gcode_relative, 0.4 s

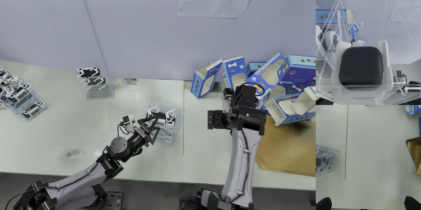R 275 -267 294, 46 3 -89, 1 -100 -2, 91. L 264 -12 265, 74 -66 6, -4 5 100, 91. Camera -102 -45 960, 55 4 -84, 6 -100 -1

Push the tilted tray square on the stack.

T1 G91 G1 X0.0 Y0.0 Z0.0 A0.0 B0.0 C0.0 S91.9
T2 G91 G1 X-19.5 Y-6.2 Z4.5 A-0.5 B-0.2 C10.8 S92.0
